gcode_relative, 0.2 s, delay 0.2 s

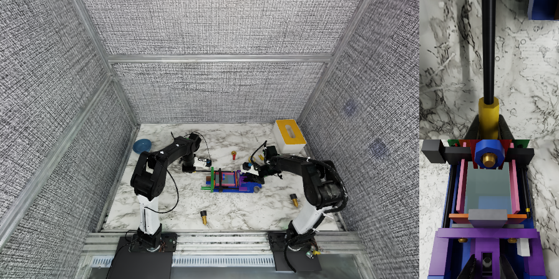R 292 -132 52, 1 73 -68, 100 -2 0, 22. L 343 163 51, 2 0 -100, -100 -1 -2, 16. Camera -138 52 897, 64 0 -77, 0 -100 -1

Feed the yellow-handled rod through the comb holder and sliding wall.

T1 G91 G1 X0.3 Y0.8 Z-0.8 A0.0 B0.0 C0.0 S0.0
T2 G91 G1 X-0.1 Y0.7 Z0.0 A0.0 B0.0 C0.0 S0.0
